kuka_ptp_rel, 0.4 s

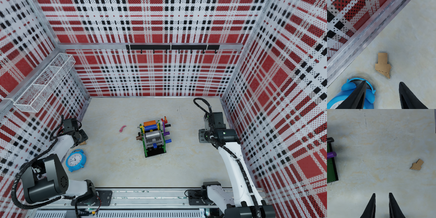R joints 3 61 63 -62 1 2, 256 -296 203, 50 0 -86, 1 -100 0, 19. L joints 20 79 46 -25 -14 -19, 302 457 83, 39 40 -83, 68 -73 -3, 49. Camera -124 -71 879, 65 0 -76, 0 -100 0

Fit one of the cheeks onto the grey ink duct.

R: GRIP(18.8)
L: PTP_REL {A1 0.60, A2 2.88, A3 -0.40, A4 3.39, A5 0.23, A6 0.27}
